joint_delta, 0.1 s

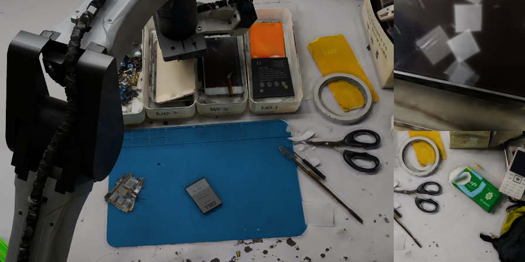R joints -14 76 99 -84 -7 -12, 272 -277 322, 48 0 -87, 0 -100 0, 93. L joints -19 144 133 -71 -3 57, 490 64 51, 14 1 -99, -96 -23 -14, 0. Camera -4 5 704, 48 4 -88, 1 -100 -4

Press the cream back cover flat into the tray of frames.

L505508497500499507500
